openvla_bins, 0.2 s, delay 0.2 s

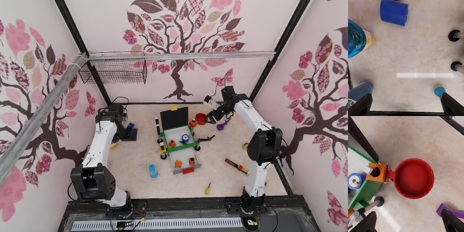R 223 5 910, -45 35 82, 65 -50 57, 93. L -262 125 802, -1 48 88, 100 -2 2, 94. Camera 888, -1 -64 -77

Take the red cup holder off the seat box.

125 129 132 129 127 129 254 128 128 128 128 128 128 254
